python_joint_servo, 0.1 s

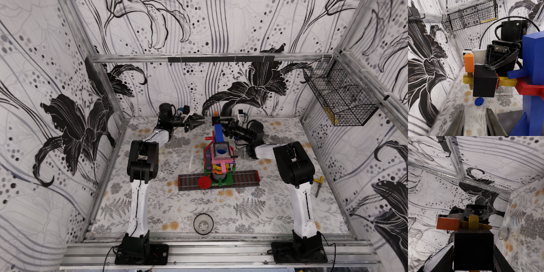R joints 18 133 81 63 -45 82, 522 -14 210, 44 89 15, 29 1 -96, 40. L joints -6 141 107 33 78 13, 541 66 212, 8 -100 -3, -97 -7 -24, 25. Camera -129 58 897, 64 0 -77, -1 -100 -1
right.servo_j([0.313, 2.316, 1.413, 1.099, -0.787, 1.436])
right.gripper.move(0.040)
left.servo_j([-0.104, 2.459, 1.866, 0.583, 1.357, 0.230])
left.gripper.move(0.025)

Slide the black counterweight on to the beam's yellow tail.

right.servo_j([0.315, 2.312, 1.415, 1.047, -0.781, 1.467])
right.gripper.move(0.000)
left.servo_j([-0.099, 2.402, 1.865, 0.647, 1.360, 0.212])
left.gripper.move(0.026)
